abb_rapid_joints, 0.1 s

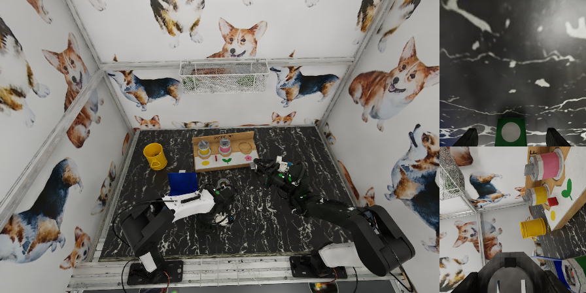R joints 25 79 28 43 -22 94, 347 -98 185, 71 69 -13, -17 0 -98, 53. L joints -54 98 56 -60 -8 35, 163 138 20, -1 25 -97, -100 -3 0, 61. Camera -119 58 878, 64 -1 -77, -3 -100 -1
T_ROB_R: MoveAbsJ [24.9,78.8,28.1,43.3,-22.4,93.6], vmax, fine, tool0;
T_ROB_R: g_MoveTo 53.5;
T_ROB_L: MoveAbsJ [-53.5,97.7,56.3,-59.7,-8.4,35.4], vmax, fine, tool0;
T_ROB_L: g_MoveTo 61.4;

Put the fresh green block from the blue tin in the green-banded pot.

T_ROB_R: g_MoveTo 41.8;
T_ROB_L: MoveAbsJ [-53.7,98.0,56.7,-59.5,-8.5,35.1], vmax, fine, tool0;
T_ROB_L: g_MoveTo 61.7;
